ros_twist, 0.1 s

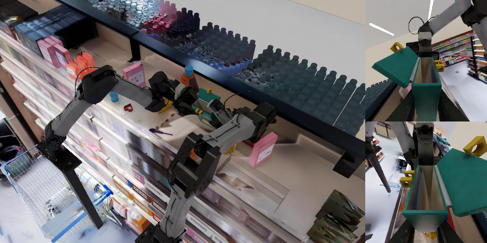R 406 -179 251, 17 89 -42, 95 -4 31, 36. L 406 -112 260, -10 -98 18, -95 4 -32, 37. Camera -190 -532 1023, 50 42 -75, 64 -77 0

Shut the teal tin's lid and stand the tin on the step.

right_twist: {linear: {x: 0.000, y: 0.000, z: 0.000}, angular: {x: 0.00, y: 0.00, z: 0.00}}
right_gripper: {position: 0.000}
left_twist: {linear: {x: -0.002, y: -0.007, z: 0.001}, angular: {x: 0.00, y: 0.00, z: 0.00}}
left_gripper: {position: 0.055}
